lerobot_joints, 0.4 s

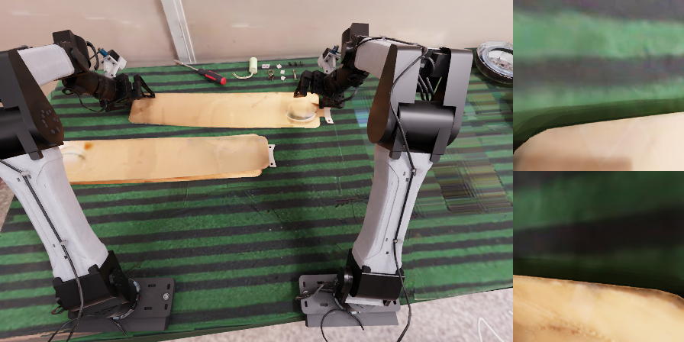R joints -6 134 104 -42 -25 3, 523 -212 40, 33 39 -86, -1 -91 -41, 95. L joints 17 137 107 -42 30 7, 527 301 35, 40 -39 -83, -1 -91 42, 95. Camera -5 -33 587, 46 -2 -89, -2 -100 1
{"right_j1.pos": -5.9, "right_j2.pos": 133.7, "right_j3.pos": 103.9, "right_j4.pos": -41.7, "right_j5.pos": -24.6, "right_j6.pos": 2.9, "right_grip.pos": 100, "left_j1.pos": 16.8, "left_j2.pos": 137.1, "left_j3.pos": 107.2, "left_j4.pos": -41.9, "left_j5.pos": 29.6, "left_j6.pos": 7.0, "left_grip.pos": 100}

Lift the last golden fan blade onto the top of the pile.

{"right_j1.pos": -2.9, "right_j2.pos": 133.6, "right_j3.pos": 103.1, "right_j4.pos": -40.4, "right_j5.pos": -26.1, "right_j6.pos": 5.4, "right_grip.pos": 100, "left_j1.pos": 16.6, "left_j2.pos": 137.7, "left_j3.pos": 106.8, "left_j4.pos": -42.2, "left_j5.pos": 29.1, "left_j6.pos": 7.0, "left_grip.pos": 100}
